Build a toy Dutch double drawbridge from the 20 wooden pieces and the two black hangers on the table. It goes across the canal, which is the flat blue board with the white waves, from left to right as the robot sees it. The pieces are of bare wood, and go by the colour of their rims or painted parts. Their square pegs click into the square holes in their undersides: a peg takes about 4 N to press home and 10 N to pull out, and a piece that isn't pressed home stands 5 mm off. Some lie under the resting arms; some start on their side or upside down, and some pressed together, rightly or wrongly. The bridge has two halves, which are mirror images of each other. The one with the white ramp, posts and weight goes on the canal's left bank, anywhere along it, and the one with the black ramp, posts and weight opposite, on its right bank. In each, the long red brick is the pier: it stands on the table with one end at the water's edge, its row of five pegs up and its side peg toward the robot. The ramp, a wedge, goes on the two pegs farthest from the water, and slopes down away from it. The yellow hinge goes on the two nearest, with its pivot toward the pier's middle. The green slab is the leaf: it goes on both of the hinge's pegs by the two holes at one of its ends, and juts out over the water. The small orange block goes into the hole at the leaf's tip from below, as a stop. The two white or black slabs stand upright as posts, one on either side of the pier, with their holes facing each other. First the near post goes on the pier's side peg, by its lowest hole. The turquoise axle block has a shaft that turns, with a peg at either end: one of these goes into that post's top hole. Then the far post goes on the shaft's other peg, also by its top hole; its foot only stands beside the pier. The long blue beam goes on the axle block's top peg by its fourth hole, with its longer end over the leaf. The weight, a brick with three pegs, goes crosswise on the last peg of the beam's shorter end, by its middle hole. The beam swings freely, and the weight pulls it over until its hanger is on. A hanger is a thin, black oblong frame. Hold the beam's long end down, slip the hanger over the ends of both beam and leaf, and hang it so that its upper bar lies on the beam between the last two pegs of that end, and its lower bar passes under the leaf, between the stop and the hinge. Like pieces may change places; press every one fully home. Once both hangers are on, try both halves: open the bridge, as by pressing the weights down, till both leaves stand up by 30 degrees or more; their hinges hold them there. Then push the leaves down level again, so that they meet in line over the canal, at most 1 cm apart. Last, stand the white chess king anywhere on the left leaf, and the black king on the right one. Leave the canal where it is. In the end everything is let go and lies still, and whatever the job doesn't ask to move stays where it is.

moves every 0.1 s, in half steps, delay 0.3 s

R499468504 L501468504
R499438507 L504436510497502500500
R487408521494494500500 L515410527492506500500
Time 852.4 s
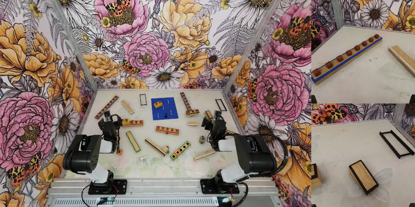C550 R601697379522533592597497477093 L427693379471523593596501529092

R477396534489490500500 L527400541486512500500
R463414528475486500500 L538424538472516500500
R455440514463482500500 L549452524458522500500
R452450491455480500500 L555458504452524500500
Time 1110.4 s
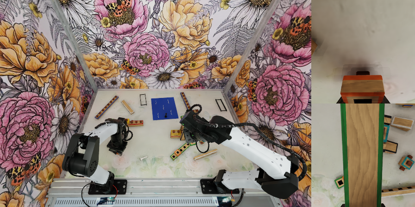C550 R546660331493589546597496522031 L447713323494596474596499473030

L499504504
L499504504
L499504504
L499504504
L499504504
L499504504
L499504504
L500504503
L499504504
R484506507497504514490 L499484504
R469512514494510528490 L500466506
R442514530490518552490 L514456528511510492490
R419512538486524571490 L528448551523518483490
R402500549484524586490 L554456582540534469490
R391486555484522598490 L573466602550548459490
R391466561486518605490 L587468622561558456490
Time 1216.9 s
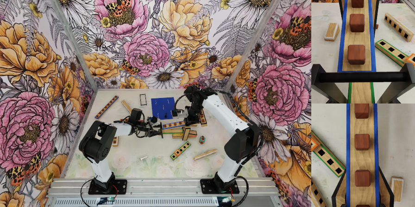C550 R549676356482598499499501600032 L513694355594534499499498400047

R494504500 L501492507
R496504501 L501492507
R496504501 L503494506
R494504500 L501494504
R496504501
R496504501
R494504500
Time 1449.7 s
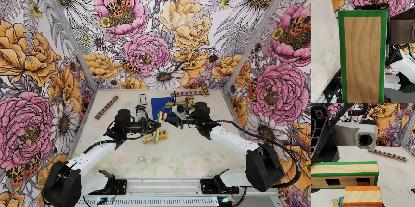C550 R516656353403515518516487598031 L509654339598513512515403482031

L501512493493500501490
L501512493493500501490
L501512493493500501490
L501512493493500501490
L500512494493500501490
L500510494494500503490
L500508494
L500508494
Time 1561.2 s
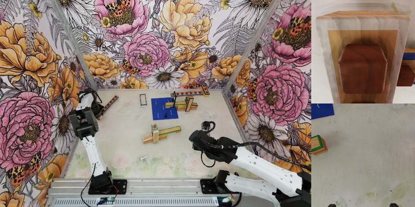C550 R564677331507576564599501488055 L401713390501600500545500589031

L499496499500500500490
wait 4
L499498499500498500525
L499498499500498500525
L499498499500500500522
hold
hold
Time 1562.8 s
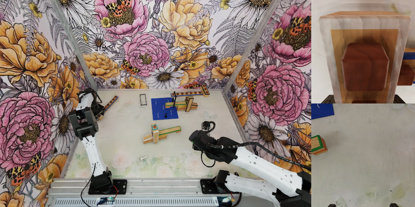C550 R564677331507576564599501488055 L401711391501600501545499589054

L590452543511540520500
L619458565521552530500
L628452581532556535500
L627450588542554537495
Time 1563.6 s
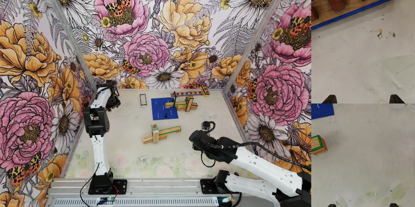C550 R564677331507576564599501488055 L431704406489598517578498563050

L636460588558540524500
L640458581559536523500
L644460577561534519500
L634468567558530516500
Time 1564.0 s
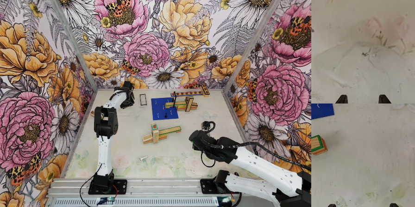C550 R564677331507576564599501488055 L454707415485592537592499540030

L626476561552526513500
L588490562544516510500
L556508568535510507500
L524506555525502506500
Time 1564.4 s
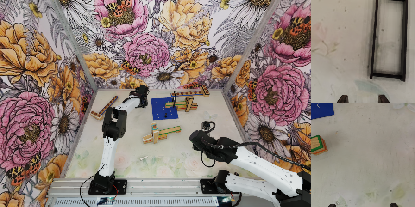C550 R564677331507576564599501488055 L478707421489581558598499520030

L506486545520498503500
L503460540521496499500
L503444540523496497500
L501448535521496499500
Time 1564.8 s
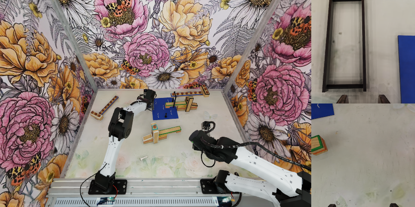C550 R564677331507576564599501488055 L485715424490578562599502513030

L500452531520496500500
L501452530518496499500
L501454530518496499500
L501454530518496499500
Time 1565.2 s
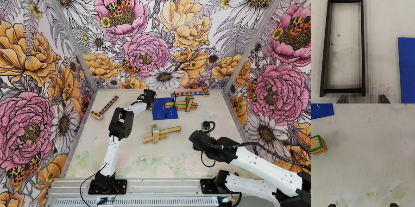C550 R564677331507576564599501488055 L485714425490576564599502513030

L501454530518496499500
L501454530518496499500
L501454530518496499500
L501454530518496499500
L503458525516496499500
L501468518513498499500
L501482510507498499500
L500490503
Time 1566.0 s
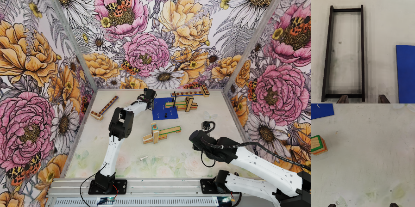C550 R564677331507576564599501488055 L485711427490573568599501514030

L500492500
L500492500
L500492500
L500492500
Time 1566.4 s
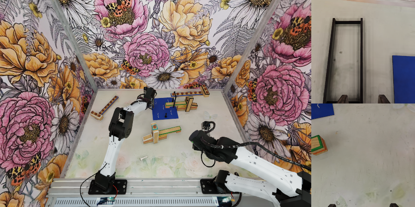C550 R564677331507576564599501488055 L485709429489571569599500515030

L500492500
L500494500
L500494500
L500494500
L496504516
L493512530
L490518538500500497500
L491540531
L494560517490504501500
L503564508487506501500
L508556506489506500500
L510544501490506499500
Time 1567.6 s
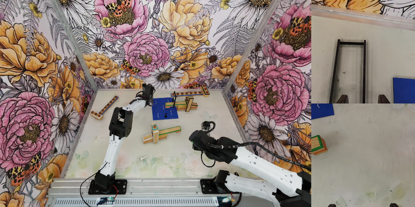C550 R564677331507576564599501488055 L483707436488568573598498518030

L508542500492506500500
L504546501490506501500
L504550504490506501500
L506550503489506500500
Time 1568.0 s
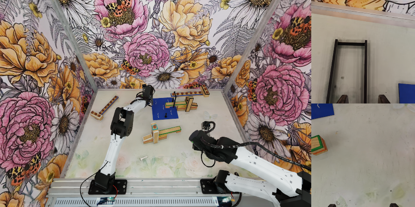C550 R564677331507576564599501488055 L483710437489568572598498518030

L506546497489506500500
L507542493489506500500
L507538490489506500500
L507538490489506500500
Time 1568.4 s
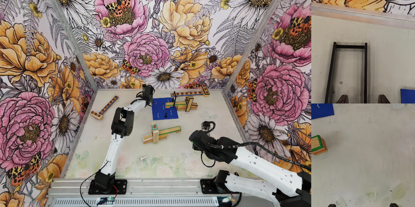C550 R564677331507576564599501488055 L483711439488568573598498517030

L507538490489506500500
L507538490489506500500
L507538490489506500500
L506536492492504500500
L503526494493504501500
L501514496
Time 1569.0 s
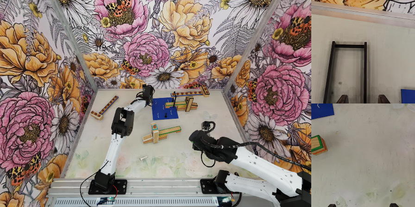C550 R564677331507576564599501488055 L483713439490569572599498516030

hold
hold
hold
L500500500500500500470
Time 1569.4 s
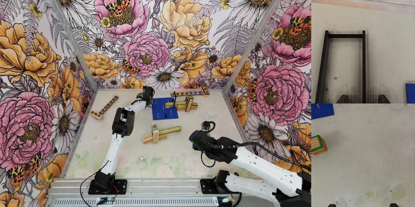C550 R564677331507576564599501488055 L483716438490571569599499515030

L500500500500500500470
L500500500501500499489
hold
hold
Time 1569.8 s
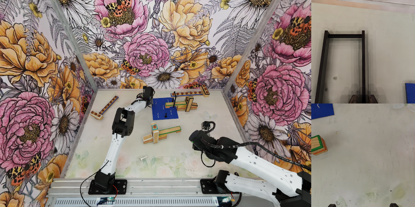C550 R564677331507576564599501488055 L483716438490571569599499515002

hold
hold
hold
hold
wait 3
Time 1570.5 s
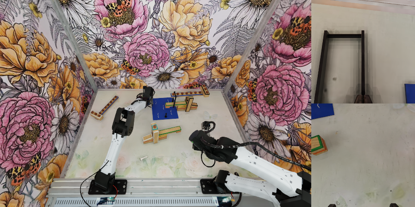C550 R564677331507576564599501488055 L484716438491571570599499514002

L499502496
L499502496
L499484496
L500466497
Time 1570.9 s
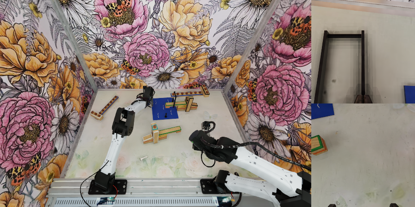C550 R564677331507576564599501488055 L484716439491570571599499514002

L516430490499504504499
L530396485503510508499
R507488501500500506500 L559356475516520516499
R514478500499500510500 L582322463525530523499
R521462499500500517500 L601298448532536527498
R520452494501496521500 L605296441537538531499
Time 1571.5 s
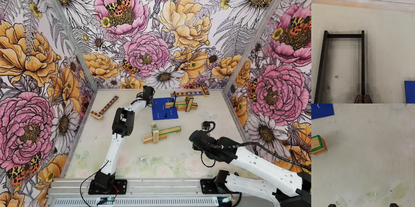C550 R565677331507576564599502487055 L484713437490572568599502511002

R528432489504496527507 L591312435538534533498
R534416483506496534507 L577328432540532534499
R537400483504500538512 L570340425541530535499
R531394483503504540508 L572338420544530535499
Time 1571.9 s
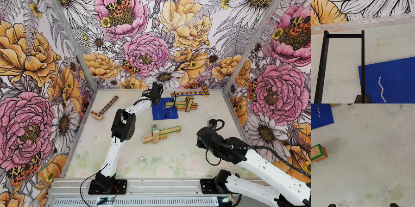C550 R570670331501575566598513483058 L503690427499563578598515490002

R521390490497510542506 L577338410551530534499
R516390496493514547500 L578340403554532534499
R507390513489514551500 L578352394556530534499
R499396524487510555500 L579362393559528534499
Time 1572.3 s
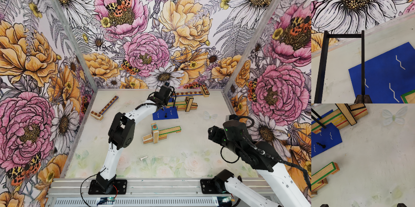C550 R580651330494569572590536474070 L516675413505552585590535473002

R472420554479488558500 L577384384564526533499
R449438576476468561500 L575400377564524533499
R415476596470440561500 L563412379561518527498
R392502604469424559500 L550412383559514520498
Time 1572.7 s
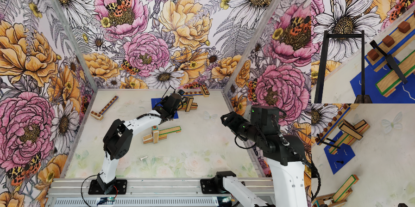C550 R587631335490569572573554458071 L531664393516535592573559465002

R377524594473416558500 L527410400552508510498
R372528587480416557500 L510410414547504504498
R373522565489424554500 L497408449535498493498
R380516555494434554500 L489414477524494487498
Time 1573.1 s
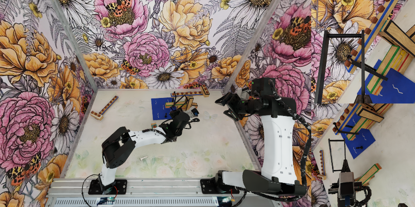C550 R578633356456575550566565462071 L543665372527518594552580470003

R392514534498452544500 L486422497517492483498
R402514521501466535500 L486434500511494486498
R429498505506478525500 L487442499509494486498
R455492503506486520500 L489446497507496487498
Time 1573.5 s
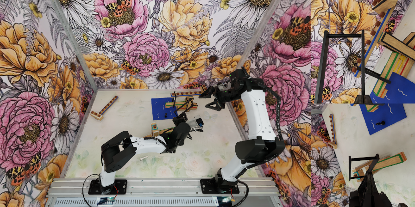C550 R563641369429566524561575474071 L545661366529508595548585478003

R476486501504492516500 L489446497509496486498
R482490499500494514500 L489446497507496484498
R482492496499494513500 L489448497506496486498
R483492494499494513500 L489450497506496486498
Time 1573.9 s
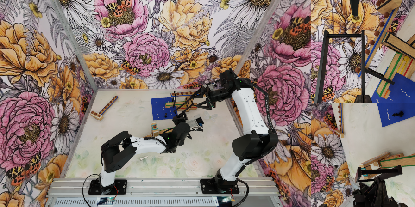C550 R555642370424562520559579481071 L545660366529507596548585479003

R484492496497494511500 L489450497506496486498
R484494496497494511500 L489450497506496486498
R483492494497494511500 L489450497506496486498
R483494494497494511500 L489450497506496486498
R484494496497494511500 L492454497504498487498
R484494496497494511500 L496466499504498490498
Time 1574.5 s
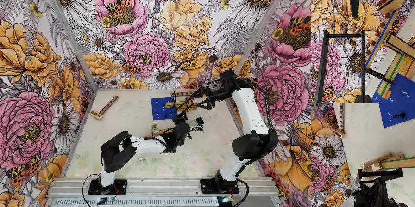C550 R555642370424561521558579482071 L544659366528507596549585480003

R484494496497494511500 L501482499503500494498
R483494494497494511500 L506494500
R483492494497494511500 L506496500
R487494496497496511500 L506498500
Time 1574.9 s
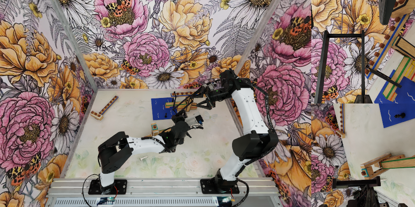C550 R555642370424561521558579482071 L543654366527503596553583482003

R489496497497496508500 L506498500
R489496497497496508500 L506500500
R489498497497496508500 L506500500
R489498497497496508500 L506500500
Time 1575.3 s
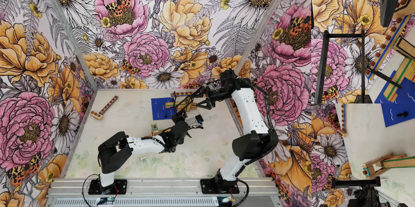C550 R555641370422560520557580482071 L543653366527503596554583483003

R489498497497496508500 L506500500
R490498499497496508500 L506500500
R490498499497498508500 L506500500
R489498497497496508500 L506500500
R489498497499496507500 L506500500
R472506497503498508500 L506500500
R460514497508498509500 L506500500
R459510496508498509500 L504500501
R460490500513498507500
R467482507514500506500 L503504500
R470490507513498504500 L504508499
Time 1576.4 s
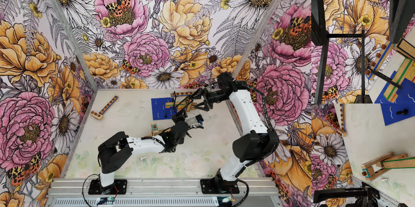C550 R551647370421559518556580480071 L543652366527502596554582483003

R472494503510498504500 L506512500
R479490501510498504500 L508512497
R479488501510498504500 L510512496499504504498
R479488501511498503500 L510512496499506504498
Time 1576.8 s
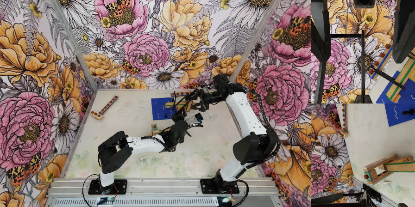C550 R548648371421558520555581481071 L541652367524501597556582485003

R476490501511498503500 L513512496499506504498
R476490501511498503500 L514512494499506504498
R480486500510498504500 L516512493497508506498
R484482499510498504500 L516514493497508506498
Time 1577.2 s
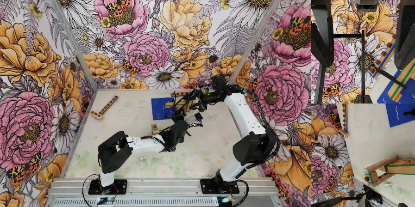C550 R546649372421558520555582481071 L541651367523501597556581486003

R489480497511498503500 L518514493497510506498
R489482497511496503500 L517514492497510506498
R490482496510496501500 L517516492497510506498
R489482494510496501500 L517514492497510506498
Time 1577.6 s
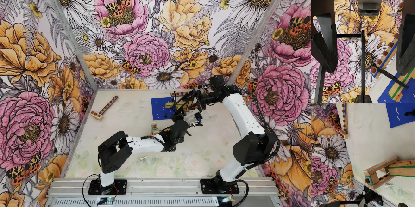C550 R545650372421557520554582480071 L540651367522501598557581487003

R489482494510496501500 L517516492497510506498
R490482496510496501500 L517516492497510506498
R489480494511496503500 L517516492497510506498
R489480494510496504500 L517516492497510506498
R489480494510496504500 L517516492497510506498
R489480494510496504500 L517516492497508506498
R489480494510496504500 L516514493497508506498
R489480494510496504500 L516514493497508506498
R490482496508496503500 L516514493497508506498
R489482497508496503500 L516514493497508506498
R490484499508496503500 L516516493497508506498
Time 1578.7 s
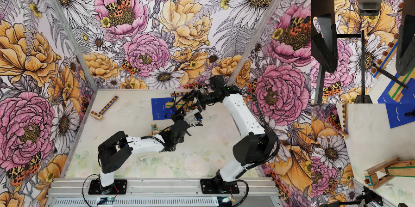C550 R545650372421558521554582481071 L540651367522501597557581486003

R490486499507496501500 L516516493497508506498
R490486499507496501500 L514516494497508506498
R490486499506496503500 L514516494497508506498
R492486500507496504500 L514516494497508506498
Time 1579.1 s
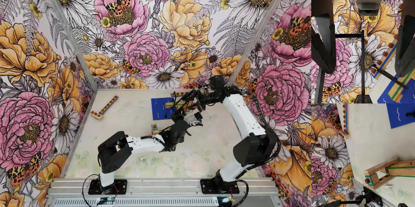C550 R545649372421557521555582482071 L541651367522500597557581486003

R492486500507496504500 L514516494499508507498
R490486499506496503500 L514516494499508507498
R490486499506496503500 L514516494497508508498
R492486500506496503500 L514516494497508508498
R483474503510494501500 L514516494497508508498
R473460507513490499500 L514516494497508508498
R473462507513490499500 L514516494497508508498
R475466508510490501500 L513518493497508508498
R477480506507490504500 L516532490494508514498
R480486506506490506500 L517536489496508516498
R480486506508490506500 L517536489496508516498
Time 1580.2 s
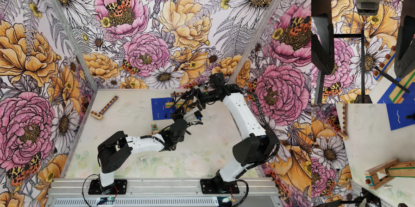C550 R544646372423560523557580484071 L540648368522498598561578488002

R480486506508490506500 L516536490496508516498
R480486506507490507500 L516536490494508517498
R480486506508490506500 L516536490494508517498
R480486506507490507500 L517536489496508516498
R480486506508490506500 L516536490496508516498
R480486506507490507500 L517536489496508516498
R480486506507490507500 L517536489494508517498
R480486506507490507500 L516536490494508517498
R480486506508490506500 L516536490496508516498
R480486506507490507500 L517536489496508516499
R477478508508492503500 L517536489496508516498
R475468511508492497500 L517536489494508517498
R476470510508492497500 L517538489494508517498
R479474510510492501500 L520542486493510518498
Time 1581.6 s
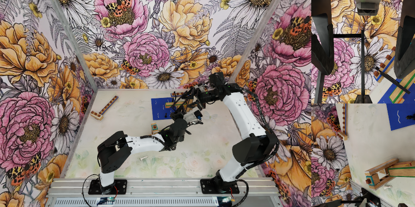C550 R544646372423560523558580484071 L540648368522498598561578488002

R483482506510492504500 L524548485493510521498
R483482506510492504500 L524550485491512523498
R483484506508492506500 L526550483493512521498
R483484506508492506500 L526550483493512521498
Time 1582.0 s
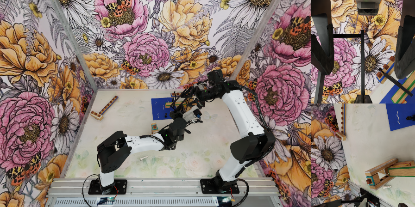C550 R543644372425562522560578484071 L539646369521497598563577489002

R483484506508492506500 L526550483493512521499
R483484506508492506500 L526550483493512521498
R483482506508492506460 L524550485493510521498
R484484507508494506460 L524550485491510523499
R489490506506494506460 L520546486494510520498
R491496506503496506469 L517542489494508517498
R489492506504496507478 L520544489493508518498
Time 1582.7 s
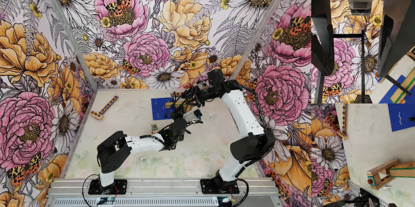C550 R542642372425562523560579487032 L540647368522498598562578488002

R486486503504494510500 L525552486491510523498
R486486503503496511500 L527552485493510521498
R486486503503496511500 L527552485493510521498
R486486503501496513500 L527552485493510521498
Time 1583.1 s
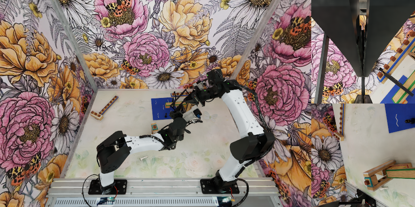C550 R543644373427564523563577487003 L539646369521497598563577489003

R486486503500496511499 L527552485491510520498
R486486503500496511499 L526552483491510520498
R486486503500496511499 L527552485491510520498
R486486503500496511499 L527552485493510521498
R486486503500496511499 L527552485493510521498
R484484504500496511499 L527552485493510521498
R486486503500496511499 L527552485491510520498
R486486503500498511499 L527552485491510520498
R490490501500498508499 L518536490494508514498
R496494501500498506499 L511520494497504508498
R497496500500500503499 L507512496499502504498
R500498500500500500499 L501502499499500501498
R500500500500500500521
R500498500500500500521
R500500500500500500514
R506500500 L494496503
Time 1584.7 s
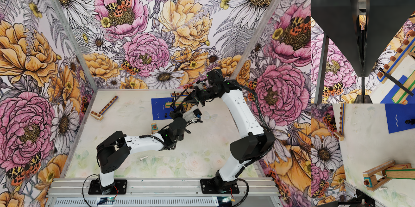C550 R543644373427564523563577489008 L539646369521497598562577489003

R506500500 L494496503
R506502500 L494496503
R506502500 L494498503
R506500500 L494498503
R514494497 L494498503
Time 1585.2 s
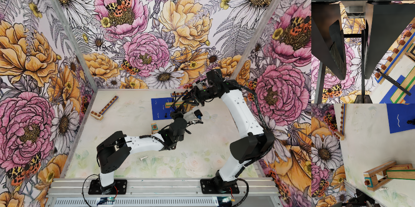C550 R542643373426563523563577489023 L540647368523498597561578487003

R524486493 L494498503
R535478490 L493498501
R542474486 L493504501
R535484487493502501500 L492512503
R533490490492502500500 L489516506499496504498
R530494490492502500500 L489518506497494506498
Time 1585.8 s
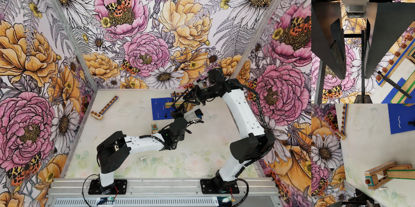C550 R544640372426563524563577492023 L541644368523496597563577488003

R523492494490500501540 L489518506497494506498
R516490496492500503540 L489520506497494506498
R513502496487500501535 L489516506499494504498
R514516497483502500515 L486512506499494501498
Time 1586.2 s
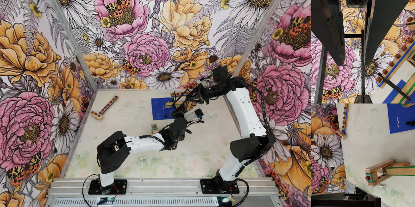C550 R546636371426562524563577494042 L541644368524496597563577488003

R514522500479502499507 L486510506499494501498
R513520501480502497500 L486510506500494500498
R511518500482502499500 L484508507500494500498
R513520496480504497500 L484506507501494499498
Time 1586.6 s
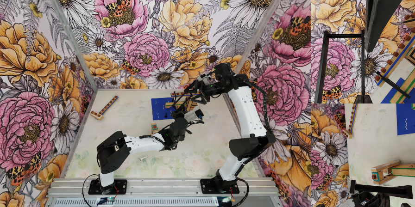C550 R545632371423559524561579497076 L541645368524497597561578487003

R514522494480504497500 L484506507501494499498
R516524496482504496500 L484506507500492500498
R517530497480506497500 L484506507500492500498
R517532497482506496500 L483506508501492499498
